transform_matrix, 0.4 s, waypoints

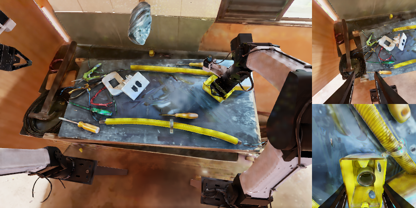R 387 -250 38, 10 14 -99, 77 -64 -1, 67. L 288 412 260, 44 -8 -89, -17 -99 1, 45. Camera 30 -72 638, 39 11 -91, 14 -99 -6
right matrix: 0.633 0.767 0.102 0.387 0.755 -0.641 0.135 -0.250 0.169 -0.009 -0.986 0.038; gripper: 0.067
left matrix: 0.881 -0.172 0.441 0.288 -0.150 -0.985 -0.085 0.412 0.449 0.008 -0.893 0.260; gripper: 0.045

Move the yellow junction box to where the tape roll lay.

right matrix: 0.640 0.762 0.099 0.388 0.751 -0.648 0.131 -0.250 0.164 -0.010 -0.986 0.042; gripper: 0.079
left matrix: 0.880 -0.172 0.442 0.289 -0.149 -0.985 -0.086 0.412 0.451 0.009 -0.893 0.260; gripper: 0.046
